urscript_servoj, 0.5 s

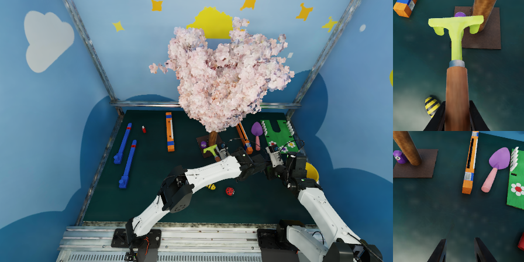R joints 1 56 31 -17 -17 -15, 294 -272 123, 72 25 -65, 33 -94 0, 33. L joints -65 132 124 -81 -39 -90, 282 -59 129, 59 26 -77, 41 -91 1, 22. Camera -126 62 870, 64 0 -77, 1 -100 1
servoj([0.0191, 0.9764, 0.5345, -0.3044, -0.2934, -0.2537]) # right
rq_move(163) # right
servoj([-1.1341, 2.2974, 2.1574, -1.4170, -0.6847, -1.5634]) # left
rq_move(193) # left

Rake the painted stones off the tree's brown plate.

rq_move(161) # right
servoj([-1.0234, 2.2881, 2.0129, -1.2091, -0.8045, -1.4362]) # left
rq_move(255) # left
